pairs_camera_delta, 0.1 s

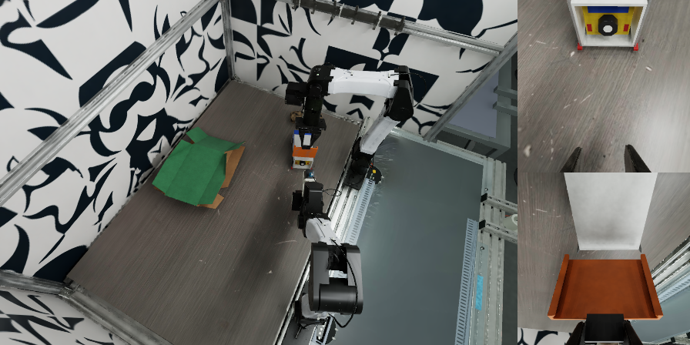R 175 -106 948, -3 78 63, 100 7 -3, 29. L 168 78 974, 2 -28 96, 100 5 -1, 35. Camera 944, 0 -50 -87

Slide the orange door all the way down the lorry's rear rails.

R: position x=+2 y=+3 z=+2 rotation rx=-0.3 ry=+0.5 rz=-0.4 grip=-14 | L: position x=+0 y=+0 z=+0 grip=+1
